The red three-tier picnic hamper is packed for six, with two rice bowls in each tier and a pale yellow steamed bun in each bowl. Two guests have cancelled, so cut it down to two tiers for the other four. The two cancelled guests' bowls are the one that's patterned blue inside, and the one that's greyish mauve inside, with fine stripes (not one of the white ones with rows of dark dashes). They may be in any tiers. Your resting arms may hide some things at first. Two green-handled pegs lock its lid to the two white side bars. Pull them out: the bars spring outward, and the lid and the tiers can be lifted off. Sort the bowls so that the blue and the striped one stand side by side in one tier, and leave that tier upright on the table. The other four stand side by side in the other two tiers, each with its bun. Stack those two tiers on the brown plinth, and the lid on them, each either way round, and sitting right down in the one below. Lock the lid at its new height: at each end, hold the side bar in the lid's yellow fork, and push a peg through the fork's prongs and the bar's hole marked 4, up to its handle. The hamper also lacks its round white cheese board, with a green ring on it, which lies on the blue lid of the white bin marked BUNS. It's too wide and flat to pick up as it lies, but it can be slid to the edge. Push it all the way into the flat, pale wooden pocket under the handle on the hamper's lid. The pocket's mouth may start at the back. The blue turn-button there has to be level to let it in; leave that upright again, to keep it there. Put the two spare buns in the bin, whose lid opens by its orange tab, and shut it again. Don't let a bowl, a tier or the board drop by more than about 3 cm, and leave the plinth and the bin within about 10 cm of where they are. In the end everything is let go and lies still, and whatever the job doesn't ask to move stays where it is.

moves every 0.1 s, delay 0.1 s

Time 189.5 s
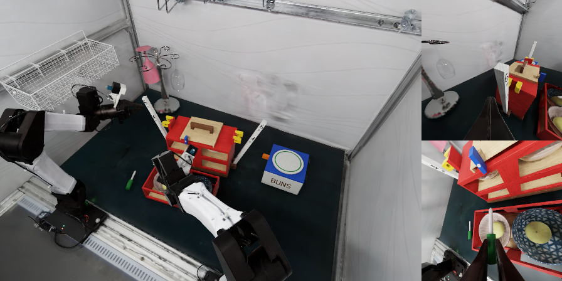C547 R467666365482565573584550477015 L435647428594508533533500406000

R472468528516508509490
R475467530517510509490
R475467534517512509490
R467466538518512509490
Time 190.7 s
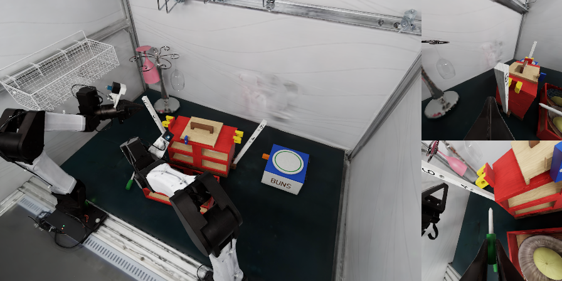C547 R451662386490551586577559474015 L435647428594508533533500406000

R503478520508503505490
R502479521508502505490
R501478521508502505490
R501479519508501504490
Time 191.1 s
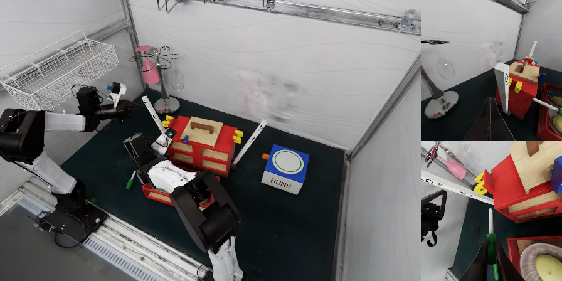C547 R452662389491550586576559473015 L435647428594508533533500406000

R500479519508501504490
R501479520508501504490
R500478519508501504490
R500478516508501504490
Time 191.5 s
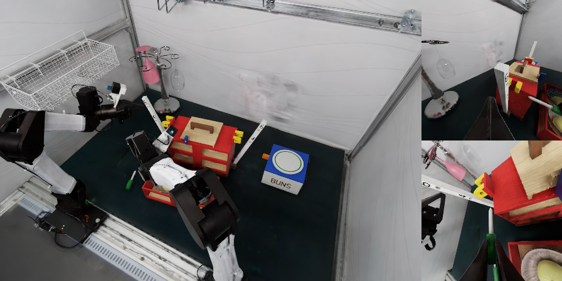C547 R453662392491551586576559473015 L435647428594508533533500406000

R498478513508501504490
R498479511508501504490
R498479511508502505490
R499479511508502505490
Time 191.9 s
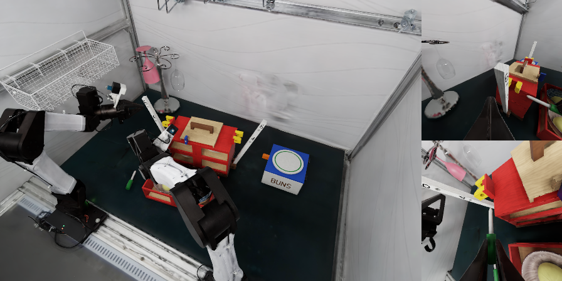C547 R453661392491550586576559474015 L435647428594508533533500406000

R499481510508502504490
R500486508506502503490
R501491505504501501490
R502496502
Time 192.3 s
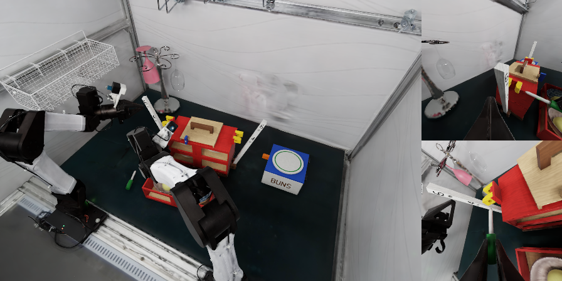C547 R452657395489544589574564477015 L435647428594508533533500406000

R502499501
R502501500
R501502499
R501502499
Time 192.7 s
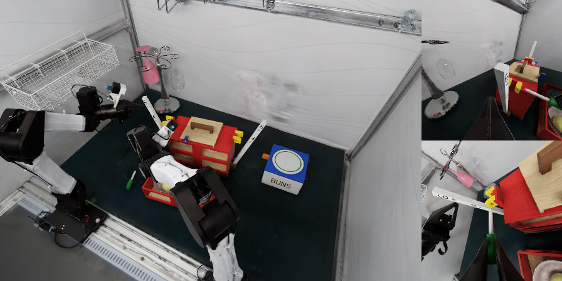C547 R453656395490543590574564478015 L435647428594508533533500406000

R501502499
R500502499
R500502499
R500502499
R500502499
R500502499
R500502499
R500502499
R500502499
R500502499
R500502499
R500502499
R500503501 L511496496
R500503502 L522493493
R499503504 L529490491
R499503505 L532489490
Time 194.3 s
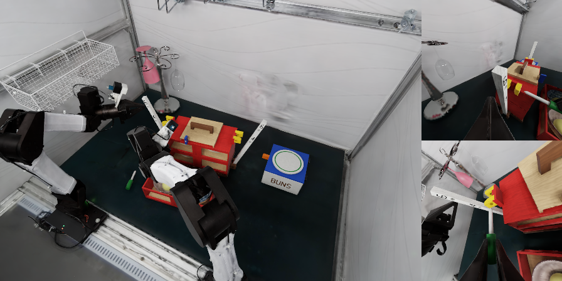C547 R453657395490544589574563477015 L439645426594508532532501405000

R499501505 L530490493
R499497504 L529490494
R499494504 L521491497
R498493503 L519490498
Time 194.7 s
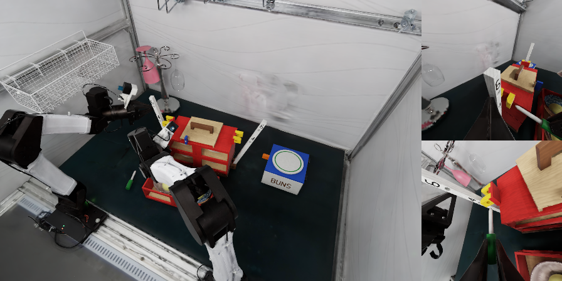C547 R453659396491545589575562476015 L448644423594510532532500405000

R498493503 L517489499
R498493503 L519487498
R499494503 L516486499
R499497502 L514485500
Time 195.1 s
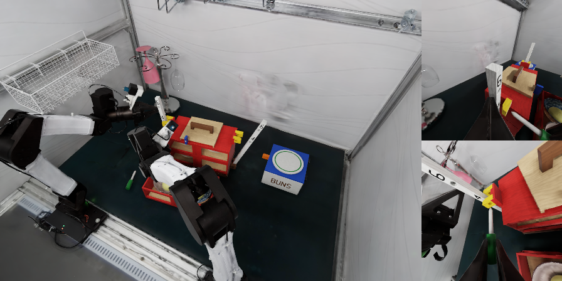C547 R453657396491544589574563477016 L452644421594511533533499406000

L513485500502499498500
L513485500502499498500
L513485500503499498500
L513485500503500498500
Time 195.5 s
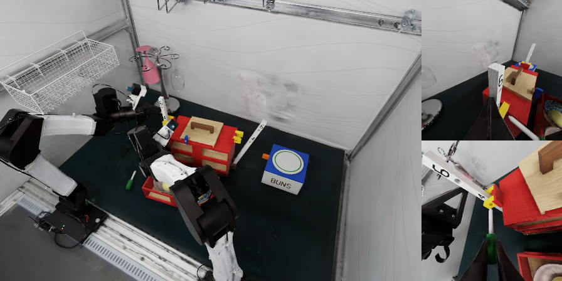C547 R453657397491544589574563477016 L455644421593511534534498406000

L512485500503500498500
L509485501503500498500
L507487501503500498500
L506488502503500498500
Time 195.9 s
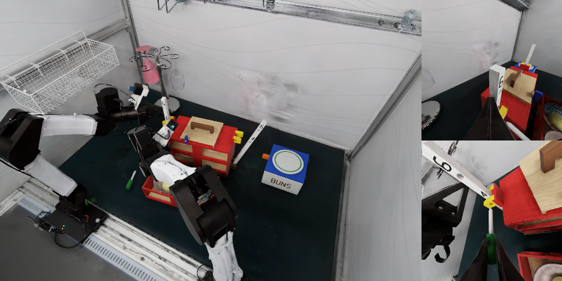C547 R452657397490544589574563477016 L456643420593511534535498406000

L506488501503500498500
L506488501503500498500
L506488501503501498500
L505489501503501498500
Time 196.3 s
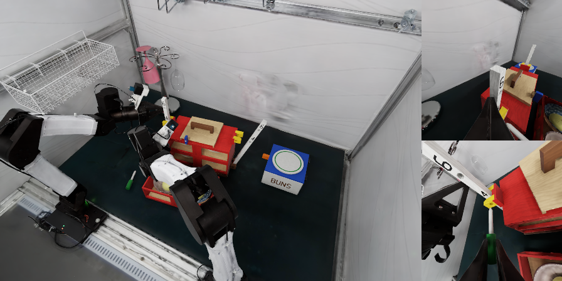C547 R452657397490544589574563477016 L457642421593510534535499406000

L503492501
L502497500
hold
hold
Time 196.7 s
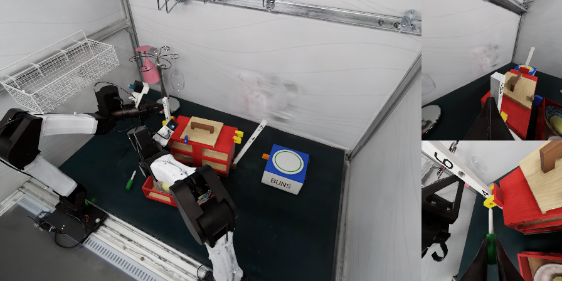C547 R452657397490544589574563477016 L458640421594508534534500406000

hold
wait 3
R500499501
R500499503
R500499502
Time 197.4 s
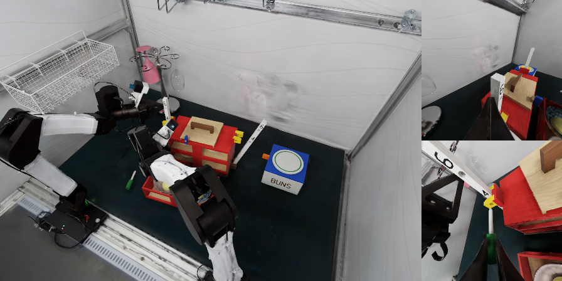C547 R452657397490544589574563477016 L458640421594508534534501406000

hold
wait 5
R503500501
R504500502499501500490
R505500502
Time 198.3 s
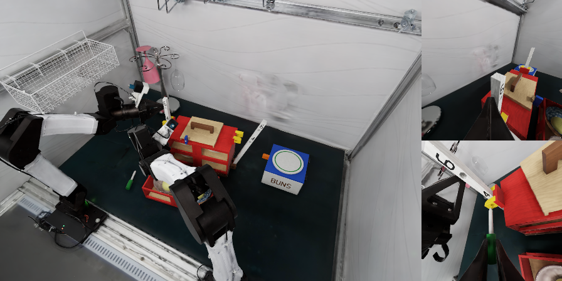C547 R453657398490543590574564477016 L458640421594508534534500406000

R505500502500502500490
R506501502
R506502502
R506502503
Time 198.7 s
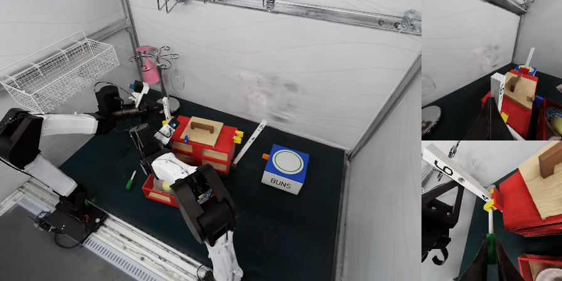C547 R454656399491543590573564476016 L458640421594508534534500406000

R506502503
R504502505
R504501507500500500490
R504501509
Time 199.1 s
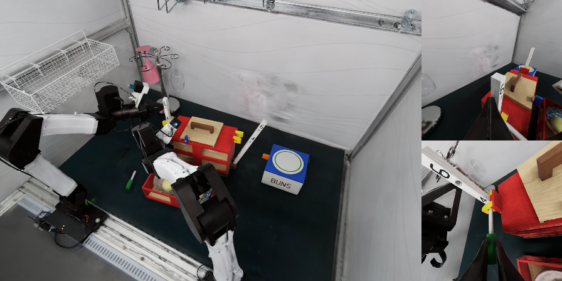C547 R455657400490544589573564477016 L458640421594508534534500406000

R504499511500500500490
R504500509
R504500508
R504500507
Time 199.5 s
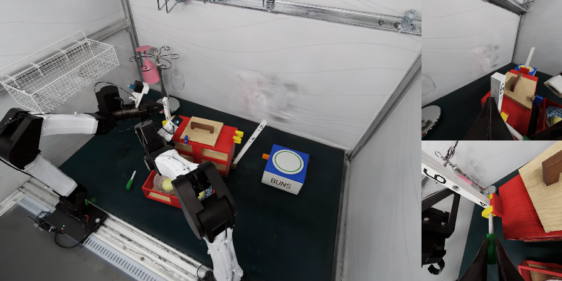C547 R456657402490544589573564477016 L458640421594508534534500406000

R503500507
R503500508
R504500508
R504500507
